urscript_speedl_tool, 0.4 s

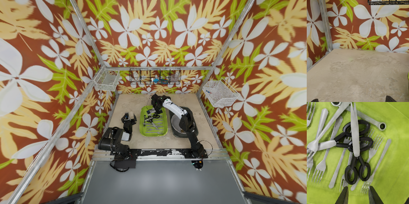R 18 771 476, -25 97 5, -43 -16 89, 28. L -254 782 456, -20 18 96, 98 1 20, 93. Camera 893, 0 78 63, 100 0 0

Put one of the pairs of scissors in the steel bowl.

speedl(in_tool([0.000, 0.000, 0.000, 0.00, 0.01, 0.01]), a=5) # right
rq_move(179) # right
speedl(in_tool([0.000, 0.000, 0.000, 0.00, 0.00, 0.00]), a=5) # left
rq_move(0) # left
